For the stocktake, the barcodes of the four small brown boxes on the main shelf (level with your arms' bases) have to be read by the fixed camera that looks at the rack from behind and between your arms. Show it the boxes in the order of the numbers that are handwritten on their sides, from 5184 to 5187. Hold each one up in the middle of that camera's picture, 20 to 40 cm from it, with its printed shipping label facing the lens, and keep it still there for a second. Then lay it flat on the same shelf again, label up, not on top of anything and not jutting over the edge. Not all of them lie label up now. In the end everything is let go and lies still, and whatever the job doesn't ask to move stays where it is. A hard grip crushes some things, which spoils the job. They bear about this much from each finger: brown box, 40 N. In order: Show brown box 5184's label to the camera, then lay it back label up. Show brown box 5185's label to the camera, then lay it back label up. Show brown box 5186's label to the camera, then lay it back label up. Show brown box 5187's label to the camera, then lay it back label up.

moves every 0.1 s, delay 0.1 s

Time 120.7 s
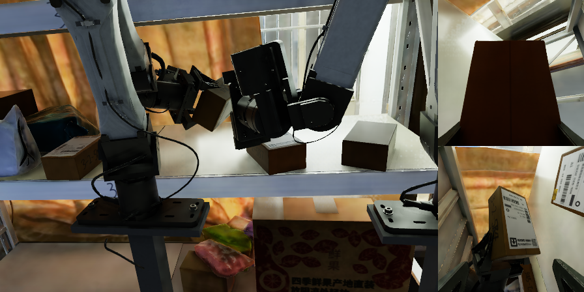C521 R502540406481507598502600493092 L496542431586525545537409480078

R478501502504506521500 L524498497472501482500
R489501508502504512500 L520504496478501488500
R498502513501503505500 L517507497482501492500
R501500512501503502500 L510506498488500495500
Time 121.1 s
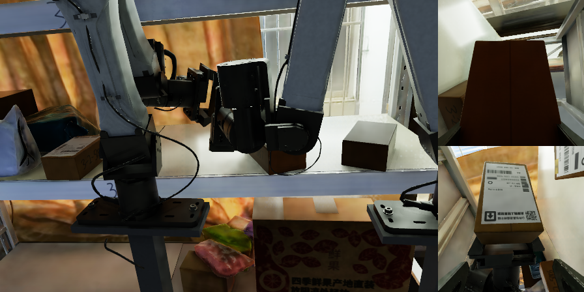C521 R497540406484501599484599496092 L504542430591520537522403499078

R499501510 L504504501492499497500
R497502507 L501502502495498499500
R497500507 L500501502497498500500
R497500507 L500501502
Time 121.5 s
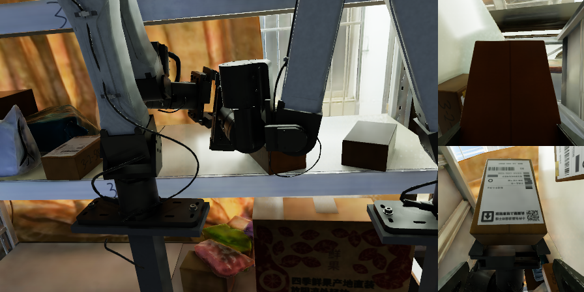C521 R498541407485501599483599497092 L504543430591521536520402505078

R497500507 L501499503
R498500505 L501499502
R498500502 L500499502
L500498502
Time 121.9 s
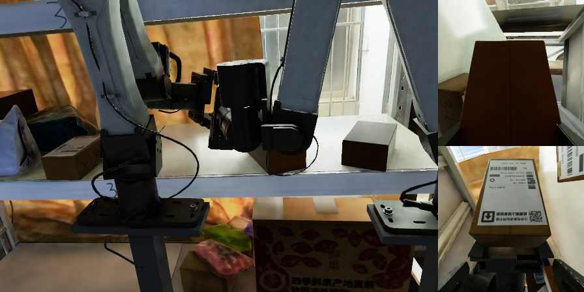C521 R498540409486500599483598497092 L505543430591522537520402507078

L500498501
L500498501
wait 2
R501500506499498501500
R502500511498496502500
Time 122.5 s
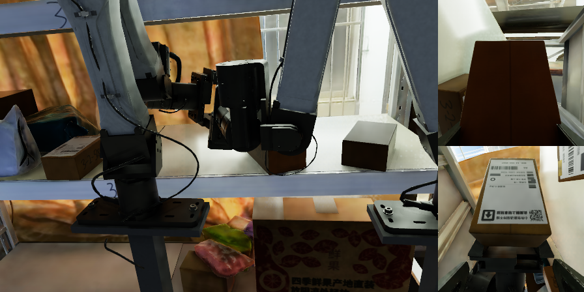C521 R497541409486501599484599497092 L505543430590522537521402507078

R504501515498495503500
R504499514499495504500
R506499513499495504500
R507499513498496504500
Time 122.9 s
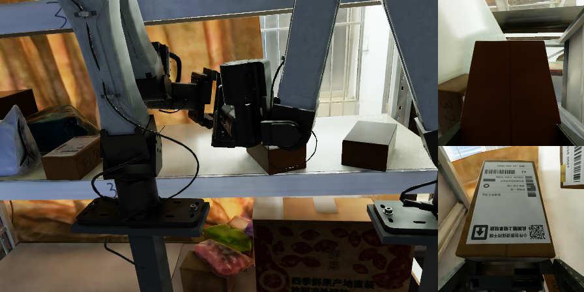C521 R498542415483502599484599495092 L504543430590522538521402507078

R511501513498497503500
R512501513498497503500
R509500507499498502500
R506499501499498502500
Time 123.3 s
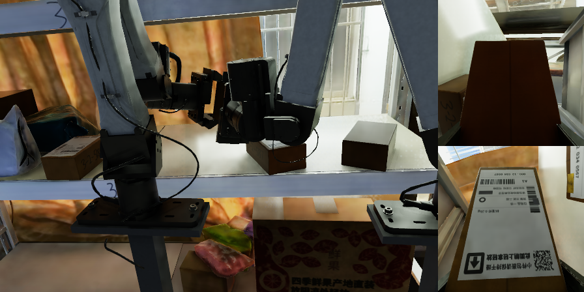C521 R501543421482503598482598493092 L504543430590522538521402507078

R503499496
R503498496
R504498496
R504498496
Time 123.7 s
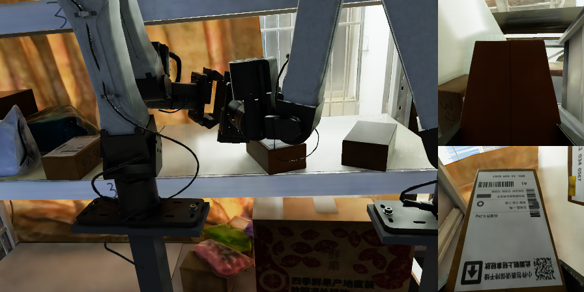C521 R501543421481504598482598493092 L504543430590522537521402507078

R504498497
R502499498
R501499499
hold
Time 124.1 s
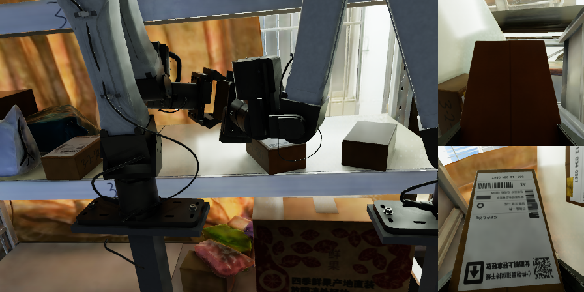C521 R502542421481504598481598492092 L505543430590521537520402506078

hold
R501499500500500500495
R500499500500500500495
R500500500500500500493
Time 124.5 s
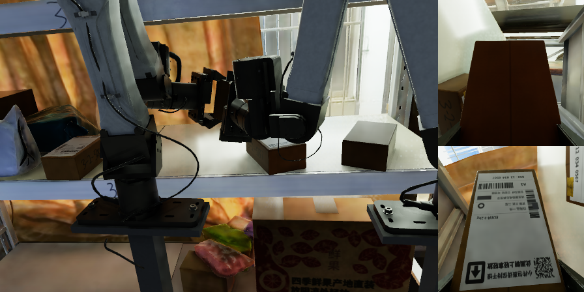C521 R502542420481504598480598492088 L505543430590521537520402506078

R500501500500500500493
R500501500500500500493
R500502500500500499493
R500502500500500499495
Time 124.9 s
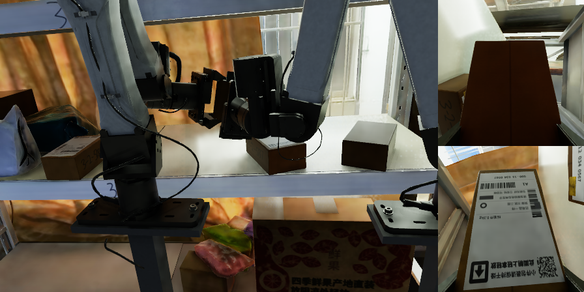C521 R502542420481504598480598493083 L505543430590521537521402506078

R500502500500500499495
R500502500500500499506 L500500501500500500514
R500502500 L500500501500500500514
L500500500500500500509
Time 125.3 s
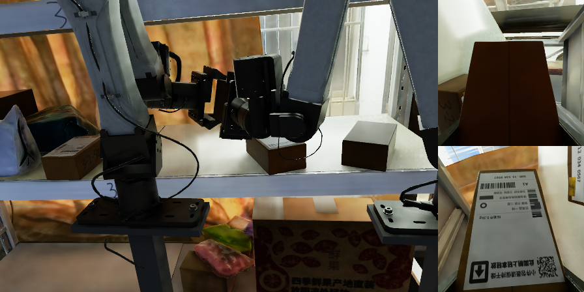C521 R502542420481504598480598492083 L505542430591521537521402505091

L500502499
L500502499
L500502499
L492495501503501500500
L485488504507501499500
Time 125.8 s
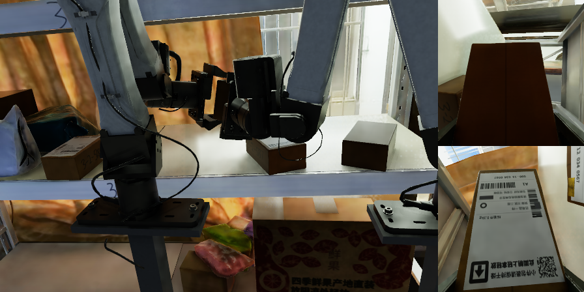C521 R502542420481504598481598493083 L505542430591521537521402505091

L478484504509502499500
R500501500500501498500 L473483505510503500500
R500499492501500489500 L460484505509498500500
R499496484503498481500 L449485504508492499500
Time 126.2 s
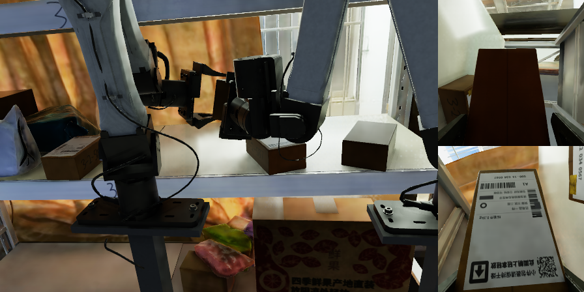C521 R502542420480504598483598492083 L495540432590520538519402507092

R498489470505495470500 L436488499507482497500
R495478460508492465500 L429495494505474495500
R494469453512489462500 L428503486502469494500
R495469450514488459500 L433514478497468491500
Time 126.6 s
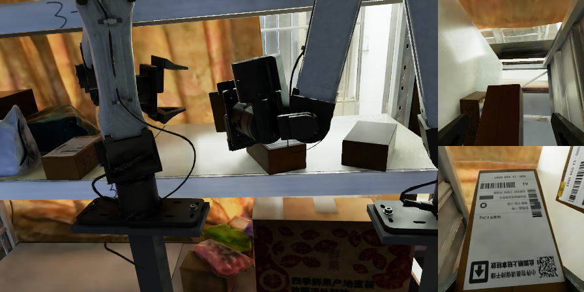C521 R500542408471509595521598497083 L470535433574514565517401503092

R497474448515487456500 L434514477496466490500
R499475449517486457500 L433512477497465490500
R501475450519486459500 L434510474497465489500
R502477451520485459500 L435510471496465487500
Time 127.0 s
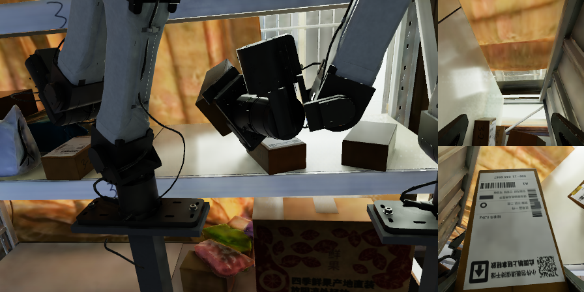C521 R497537387455513588566571523083 L440536425536510593511401506092

R503479451522485459500 L435510466497465487500
R504479452523484461500 L435510462498464488500
R505480454525484463500 L435517457498463487500
R506480455526483465500 L434526455497462484500
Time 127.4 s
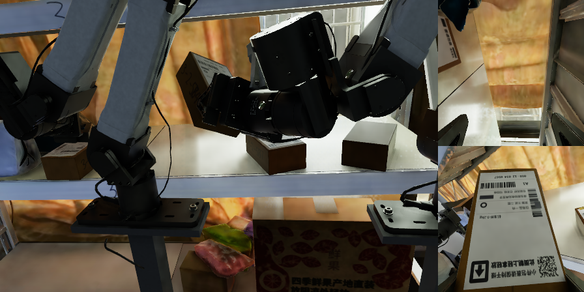C521 R497534370441516579580527554083 L416535412495508600507401508092

R507481457528482466500 L441547460493463478500
R508481458528482468500 L447564467490464474500
R508481459529481470500 L461577478488469474500
R508479459529480472500 L472583485486473473500
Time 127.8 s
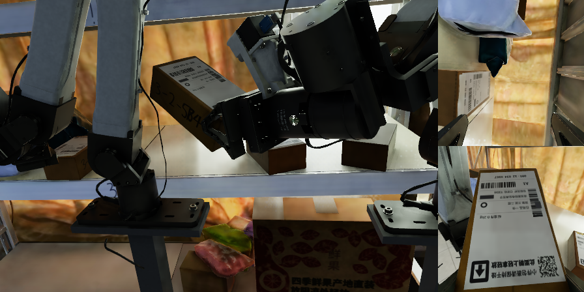C521 R499534356430520569566481572083 L400548404469517593489402514092

R507477460530480475500 L486578492487479474500
R506475460529479477500 L494568497488484478500
R507476462530479479500 L500552498491488483500
R508477463529478480500 L502542498493491485500
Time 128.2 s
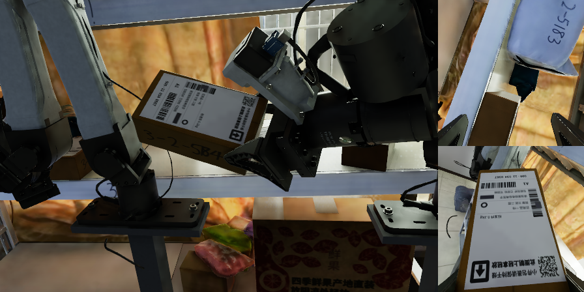C521 R503534340420527553524433570083 L395568403459534585467408522092

R509478465529479482500 L503528497495493489500
R509479466527479483500 L504519497496495492500
R508479471522481487500 L503512496498496494500
R507479475517484491500 L504510497498497495500
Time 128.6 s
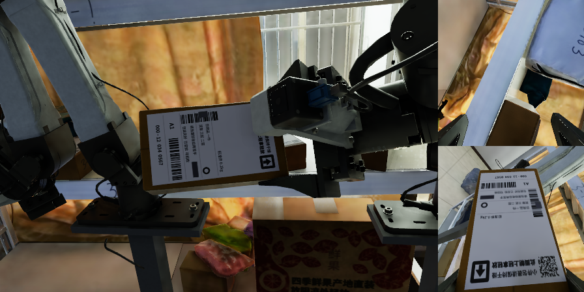C521 R507534331416532543490412547083 L395572403459538583463410523092

R505480481511488495500 L504510497499497495500
R503481484507491498500 L504510497499497495500
R501481490502495502500 L505509498499498495500
R499481493498498504500 L505506498499499496500
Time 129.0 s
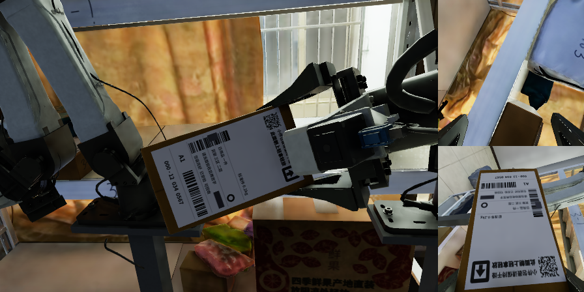C521 R509534327414535537475408530083 L395573402458540581461411523092

R498482496496500505500 L505504499499499497500
R498481497495501506500 L505502499
R498481497495501506500 L504501500
R498481497494501507500
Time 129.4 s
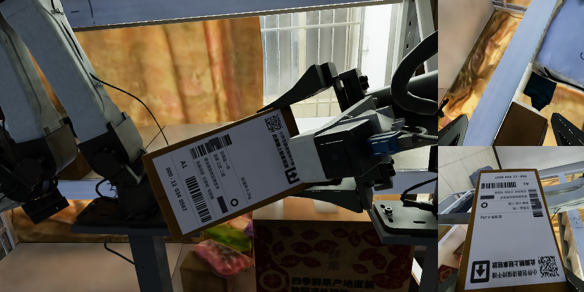C521 R509533326414535536475408530083 L396575402458542581458412523092

R499484498495501506500
R499490500497502504500
R499494500498502503500
R500497501 L499498500
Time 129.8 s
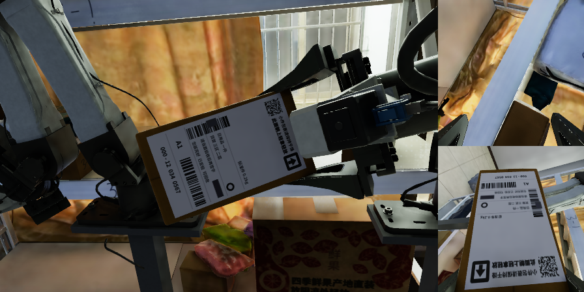C521 R509529325413533535479408534083 L396575402458542581458412523092

L499498500
L499498500
hold
hold
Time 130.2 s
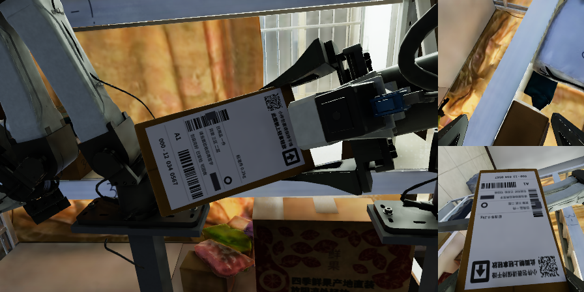C521 R509529326412532536480408535083 L396574402458542581458412523092

hold
hold
hold
hold
hold
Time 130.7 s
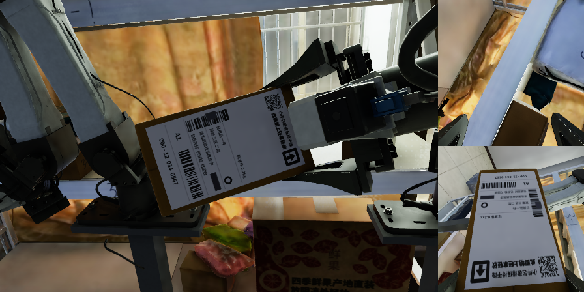C521 R509529326413533536480408535083 L396574402458541581458412523092

hold
hold
hold
hold
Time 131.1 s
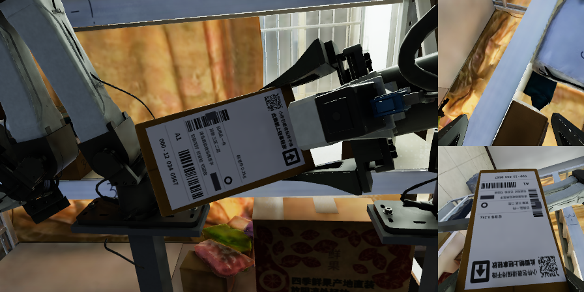C521 R509529326413533536480408534083 L396574402458541581458412523092

hold
hold
hold
hold
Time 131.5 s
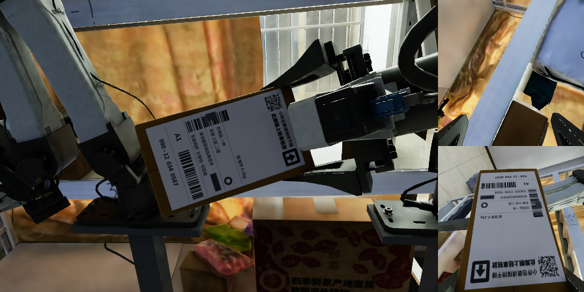C521 R509529326413533536480408534083 L396574402458541581458412523092

hold
hold
R499497509496506504500
R498493519492512508500
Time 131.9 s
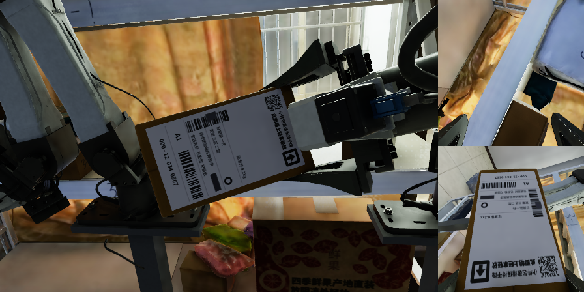C521 R509529326413532536480408535083 L396574402458541581458412523092

R496488534486522514500
R496483547482529519500
R495481555479534523500
R495481558477536526500
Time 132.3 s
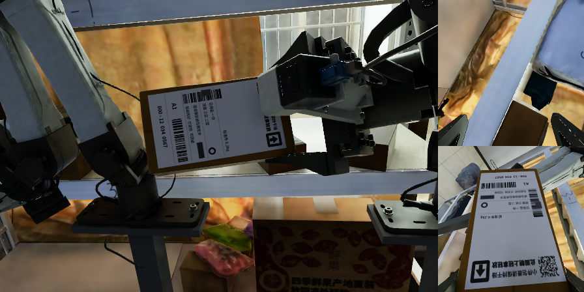C521 R507527338420528553503413550083 L396574402458541581458412523092

R492488560476537526500
R489497560475537525500
R486510560475535522500
R482520560474533521500
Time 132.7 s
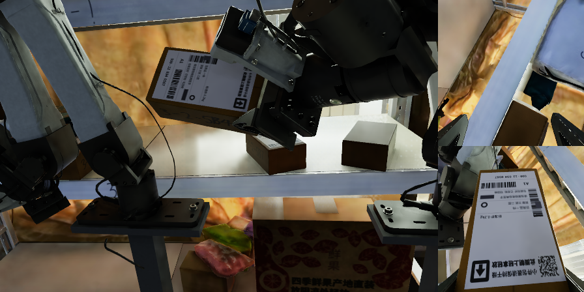C521 R503527362446528580549433556083 L396574402458541581458412523092

R479529560474531520500
R477534559474529520500
R477537560474528521500
R477538560475527522500
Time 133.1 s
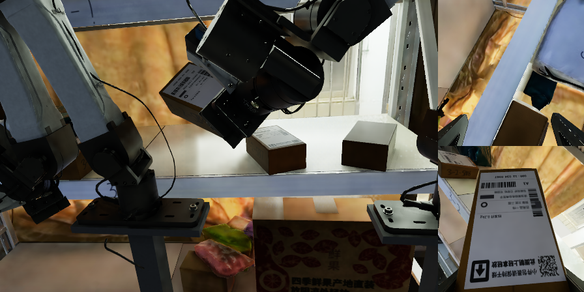C521 R498537381469539587574452548083 L396574402458541581458412523092

R476540560477526523500
R475541560478525524500
R477543559480523524500
R478543558482521524500
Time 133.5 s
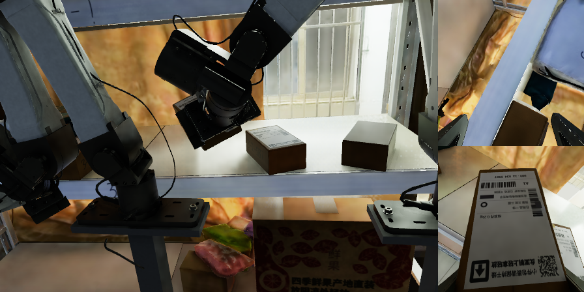C521 R490552404488555583594480527083 L396574402458541581458412523092

R482541549486517520500
R485538542488514516500
R490533527492509511500
R493528517496505508500
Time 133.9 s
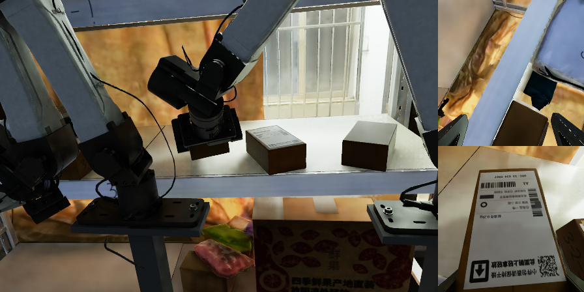C521 R486565416493562578599495513083 L396574402458541581458412523092

R496523508498502505500
R498521505499501503500
R502515504
R504511503
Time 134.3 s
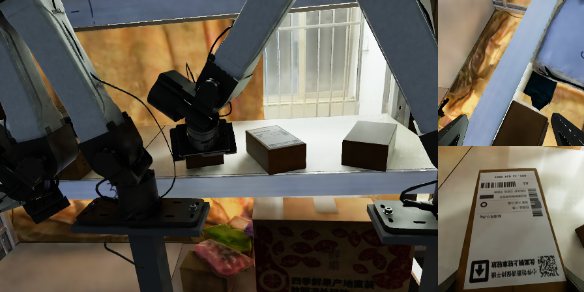C521 R484569417491561578599499512083 L396574402458541581458412523092

R505508503
R505507503
R505507503
R505507503
R506507502
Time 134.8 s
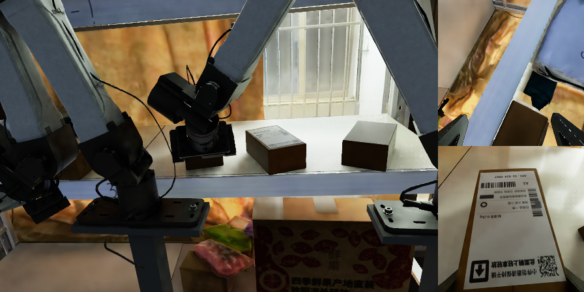C521 R484569418491561579599500512083 L396574402458541581458412523092

R505507500
R504507499
R504506498
R503506498
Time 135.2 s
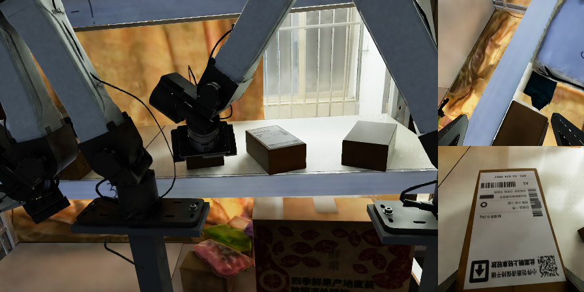C521 R485570419491561579599500511083 L396574402458541581458412523092

R503505498
R503505499
R502504499
R502504499
R502504499
R502503499
R502503499
R502503499
R501503499
R501503499
R501502499
R501502499
R501502499
R501502499
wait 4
R500501500499500500514
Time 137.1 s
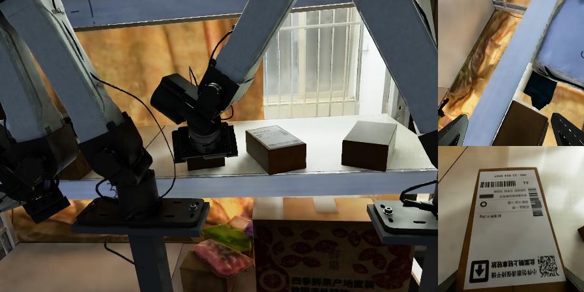C521 R485570418491562578599500512083 L396574402458541581458412523092

R500501500499500500509
R499499501501500500506
R493488503504500503500
R492484504504501504500
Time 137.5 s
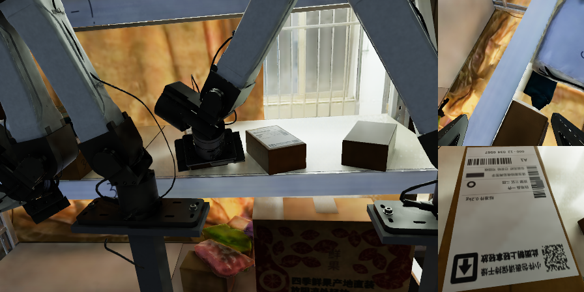C521 R487575417493565575599497512092 L396574402458541581458412523092

R493485504504501503500
R493485504504501503500 L498492500497501506500
R493486504504501503500 L497483500494501513500
R494487504503500503500 L495469500490501524500
